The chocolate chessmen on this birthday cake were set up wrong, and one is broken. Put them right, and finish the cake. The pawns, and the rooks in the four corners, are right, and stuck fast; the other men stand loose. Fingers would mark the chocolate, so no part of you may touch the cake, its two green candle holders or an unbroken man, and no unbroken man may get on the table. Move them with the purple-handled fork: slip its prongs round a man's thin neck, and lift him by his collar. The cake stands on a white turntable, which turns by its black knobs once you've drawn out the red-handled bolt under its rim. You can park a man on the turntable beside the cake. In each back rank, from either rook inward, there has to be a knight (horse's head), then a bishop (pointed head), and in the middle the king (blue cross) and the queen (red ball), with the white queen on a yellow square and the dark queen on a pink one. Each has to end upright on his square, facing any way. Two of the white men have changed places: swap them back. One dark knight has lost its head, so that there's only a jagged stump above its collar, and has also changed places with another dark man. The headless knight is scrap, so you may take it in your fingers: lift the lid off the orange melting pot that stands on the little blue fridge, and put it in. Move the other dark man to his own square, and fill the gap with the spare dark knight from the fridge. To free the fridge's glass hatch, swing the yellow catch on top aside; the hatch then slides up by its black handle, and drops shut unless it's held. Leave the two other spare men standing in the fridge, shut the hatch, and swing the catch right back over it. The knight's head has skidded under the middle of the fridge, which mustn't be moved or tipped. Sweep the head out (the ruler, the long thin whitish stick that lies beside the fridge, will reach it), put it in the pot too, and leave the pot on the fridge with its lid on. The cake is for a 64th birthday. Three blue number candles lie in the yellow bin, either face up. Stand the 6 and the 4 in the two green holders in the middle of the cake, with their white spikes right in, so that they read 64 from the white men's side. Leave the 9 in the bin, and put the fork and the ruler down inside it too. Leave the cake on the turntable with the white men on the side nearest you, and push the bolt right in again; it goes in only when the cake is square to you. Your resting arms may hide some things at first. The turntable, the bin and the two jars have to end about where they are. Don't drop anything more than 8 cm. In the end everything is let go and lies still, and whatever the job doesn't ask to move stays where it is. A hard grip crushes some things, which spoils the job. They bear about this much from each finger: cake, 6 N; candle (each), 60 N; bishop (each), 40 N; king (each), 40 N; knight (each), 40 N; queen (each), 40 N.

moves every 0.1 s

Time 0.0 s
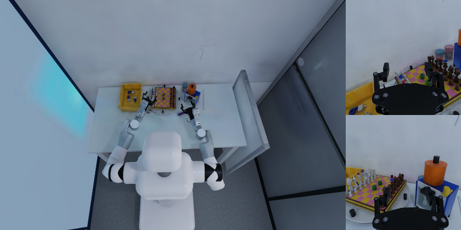C562 R529793432465494594594499535071e571798292 L464782443539490591590523464070e408796308

L488509505494496499469
L476518509488492499469
L479513508491493499480
L480512508491493498500
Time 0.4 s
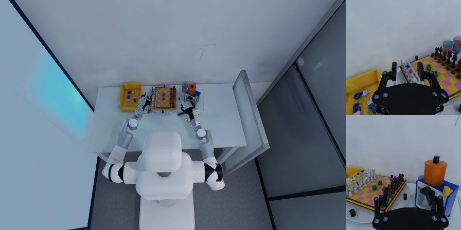C562 R529793432465494594594499535071e571798292 L456788445531503595593517469040e408796308

L475518510488492498500
L480511508491493499500
L478511509491493499500
L475516510488492498500
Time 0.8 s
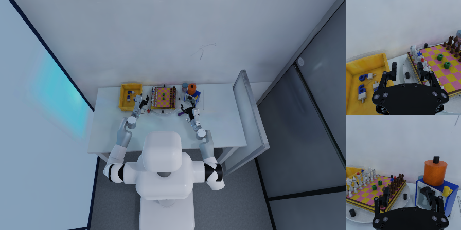C562 R529793432465494594594499535071e571798292 L447795448521518596597511476040e409796310

L478512510491493499500
L479512510491493499500
L474518510488491498500
L478512509491492498500
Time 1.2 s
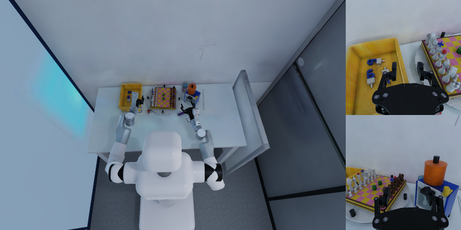C562 R529793432465494594594499535071e571798292 L437802452511532594599506486040e411796314

L479512509491493499500
L475518511488492498500
L479512510491493498500
L479512509490493499500
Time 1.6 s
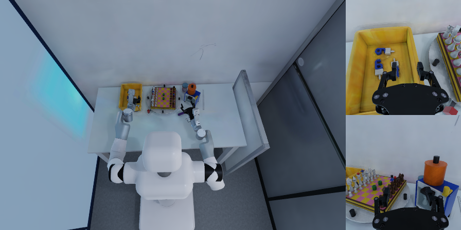C562 R529793432465494594594499535071e571798292 L429809455503546589600502495040e413794320

L475518510487491499500
L479512510491493499500
L481511509491493498500
L478515508489492498500
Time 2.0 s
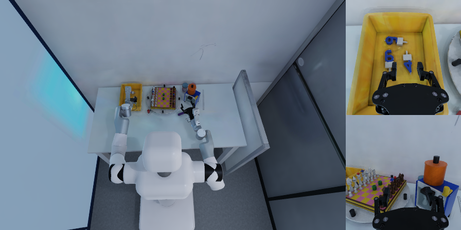C562 R529793432465494594594499535071e571798292 L420816458495560580600500506040e416792327

L480512509491493499500
L488506506495496499500
L491505505496497499500
L490507504495497499500
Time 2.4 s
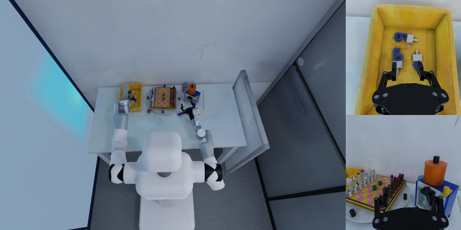C562 R529793432465494594594499535071e571798292 L414820460491567574599500512040e418788333

L490507504495497499500
L492505504496497500500
L494504503497497500500
L494503503497498500500e496492507
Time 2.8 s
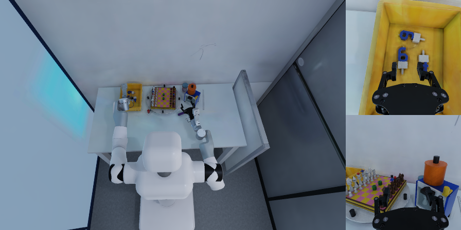C562 R529793432465494594594499535071e571798292 L411822461489571570599500516040e418786337

L494504503497498500500e495492507
L491503503497498501500
L494503502498498500500
L497501501
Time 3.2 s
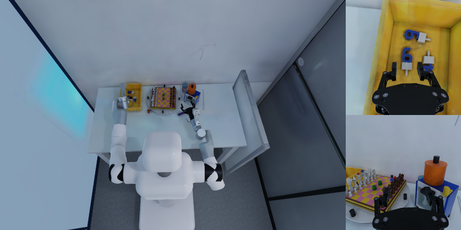C562 R529793432465494594594499535071e571798292 L409824462487573567598501518040e417783339

hold
hold
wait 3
L500509502498503499500
L501518504497506499500
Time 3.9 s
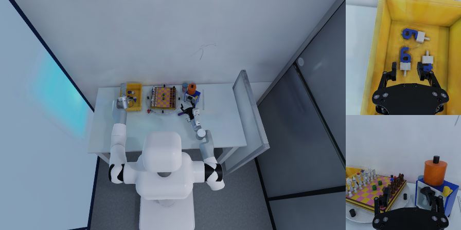C562 R529793432465494594594499535071e571798292 L410826463490575566599499515040e417782340

L498520503497506500500
L498519503497505501500
L498514503498503501500
L498510502
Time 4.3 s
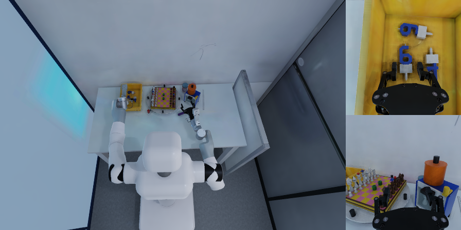C562 R529793432465494594594499535071e571798293 L409833464494577564600500510040e415779342

R490494499494497502460 L498505501500500500460
R480488497487493504460 L499502500500500500460
R475477497487491505464 L501499500500500500473
R477476498487492505483 L501499500500500500477
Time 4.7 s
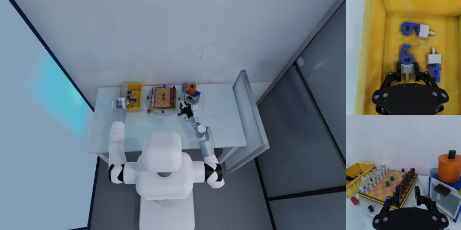C562 R521791431456511589590512542026e571798296 L409834464494577564599500510023e415779343

R477477498487493505494 L501499500500501500477
R476476498488493505500 L500500500500500500477
R476476498488492505500 L501486499501501500490
R477477499487492505500 L503473498
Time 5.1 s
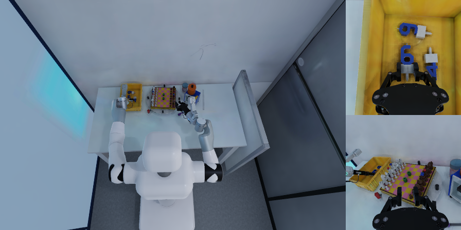C562 R510785428445526579583528548023e567798306 L410830464494577564600500509023e414779342

R480478500489494505500 L511470492505504498490
R483480501491495504500 L520475486507508496490e480514476
R485484500491495504500 L521483482506509495490e479512474
R485485501491495504500e492493526 L520482482507509496490
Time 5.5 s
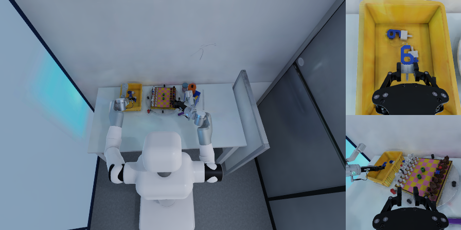C562 R503778427437535570577540550023e561797317 L417819459505570571600494499023e408783334

R484486500491495504500e492491526 L524481481507509495490
R485487500491495502500 L523481482507509496490
R484486500491495504500 L523480483507509496490
R486487500491495502500 L523480482507509495490
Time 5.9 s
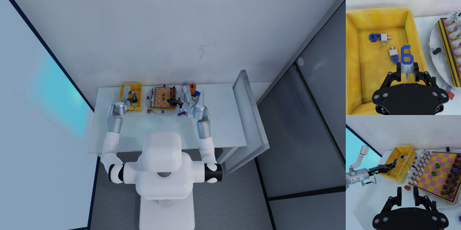C562 R496773426430540559570552549023e562792327 L427811452519562576598488485023e403786325

R487490500491495501500e518481525 L523480482507509495490
R487489501491495502500 L523481482507509495490e483500481
R486490501491495502500 L524480482508509495490e483498482
R484488500491495502500e507481522 L522482481507509496490
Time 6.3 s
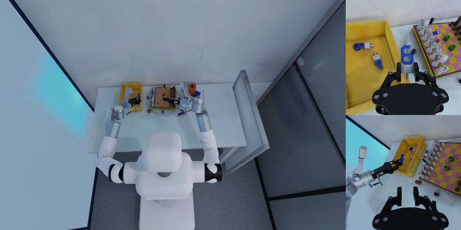C562 R489769425424545546564562546023e565785337 L437801446533551580594484471023e398787318

R484488499491495503500e511478522 L524482481506509496490
R487490501491495502500 L523480481507509495490
R487491501490495502500 L523480482507509495490
R483495504493497501500e508479517 L522481482507509496490
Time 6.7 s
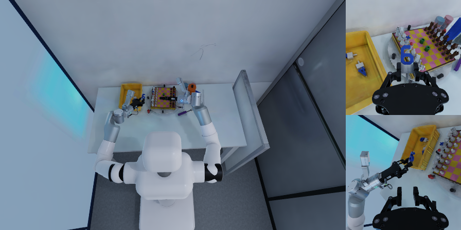C562 R482765424418547534557571541023e567777345 L447793439546540579589482457023e395787313

R481501506496498500500e507482514 L524479482507509495490
R482506505496498500500 L523481482507508495490
R490503503 L523481482507509495490
R495500501e512489504 L523481481507509495490
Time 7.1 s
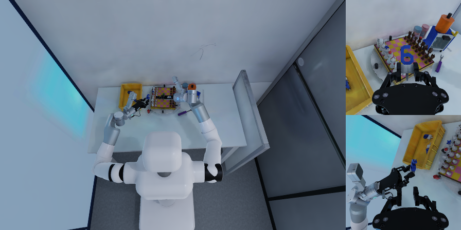C562 R476766425417547530556573539023e568773349 L457784432559527576581481444023e393787309

Re518487503 L521482483506508496490
R503503502 L514489488503505498490
L511491491503504498490
L512491491503505497490
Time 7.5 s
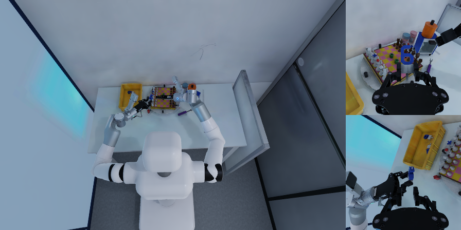C562 R477766426418548530556573539023e572770349 L463778428565520573576482437023e393787307

Re514489502 L511492491503505498490
Re517487502 L509493492503504498490
R503501501 L508495493502503499490
L507497494501502499490
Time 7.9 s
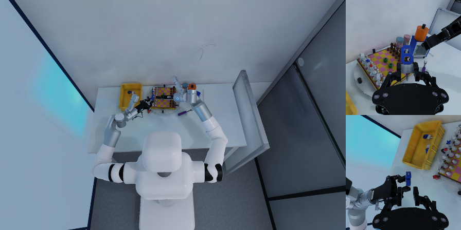C562 R477766426418548530557573538023e575767350 L466775425569516571573483433023e393787307

L506497495501502499490
Re512489502 L506497495501503499490
Re513488502 L507496495502503499490
R503501501 L506496495
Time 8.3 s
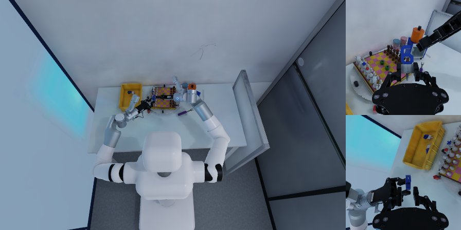C562 R477766426418548530557573539023e577765350 L468774424571513569570483431023e393787307

R500500499 L504498497
L502500498
L500502499
hold
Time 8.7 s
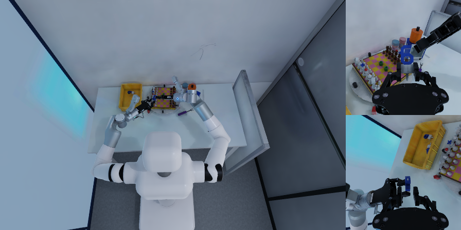C562 R477766426418548530556573539023e578765350 L469773423571513569570484431023e393787307

hold
hold
hold
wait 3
R495503504500500499500
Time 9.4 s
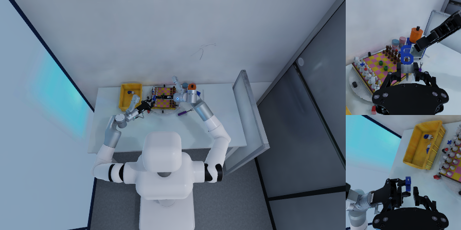C562 R476766426418548530557573539023e577764351 L469773423571513569570484431023e393788306

R491506506
R490507505
R492506504499500499500
R493505504e499493505
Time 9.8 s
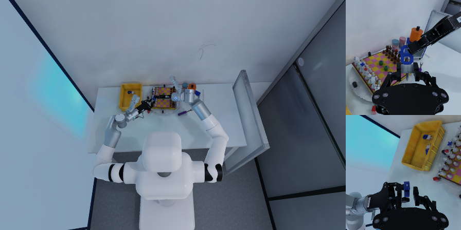C562 R473768428418549530557572538023e575764352 L468773423571513569570484431023e393788306

R492503503e501492504
R495505503
R497504503
R496503502
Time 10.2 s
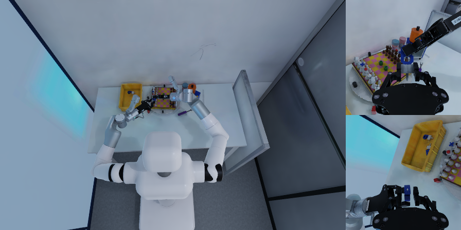C562 R471770429418549530558572538023e575762353 L469773423571513569570484431023e393788306

R495503502
R496502501500500500478
R498501500500500500478
R499501500500500500489
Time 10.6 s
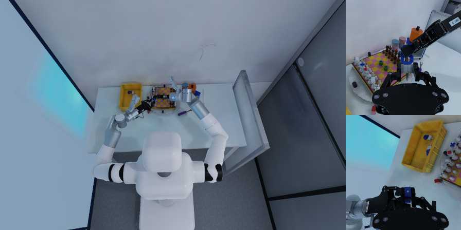C562 R470770429418549530558572538011e574762353 L469773423571513569570484431023e393787306

R499501500500500500491
R499501500500500500491
R499501500500500500491e502497501
Re503497501
hold
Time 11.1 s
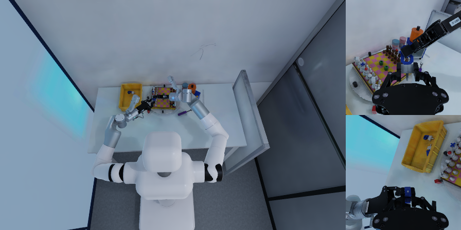C562 R470770429418549530558572538011e574762354 L468774423571513569570484431023e393787306

hold
hold
L501499500500501499514
L501499500500501499510
L501499500500500500508
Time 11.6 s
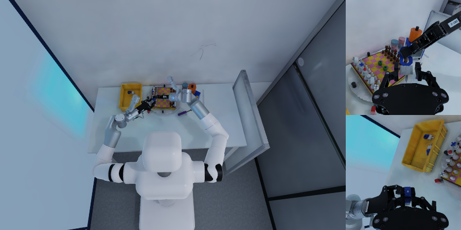C562 R470770429418549530558572538011e574762354 L469773423572513568569483430032e393787306

hold
hold
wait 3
L487501493500500501505
L474502485500499501505
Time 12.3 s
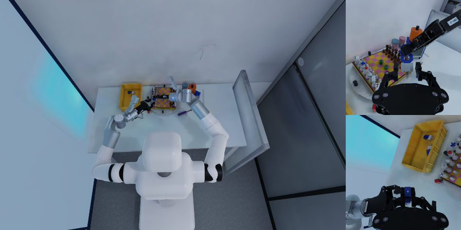C562 R470770429418549530558572538011e574761354 L465773421571513569570484430035e391787305

L478502487
R503505507502503497491 L487512504499499503500
R505510514504507493491 L489521518498499505500
R505512514505507492491 L487525524498498506500
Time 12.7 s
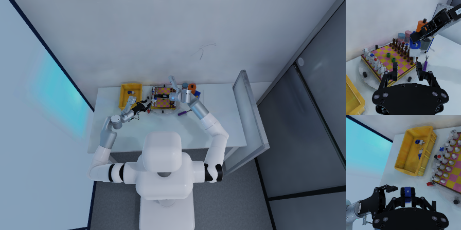C562 R472773433424553538565567537011e574761354 L459779424569518570572486432036e389785303

R499506506504503495491 L492514514499499504500
R500507507503504495491 L493514514499499504500
R502509512504506493491 L490521520499499505500
R502511513505506492491 L488525524499498506500
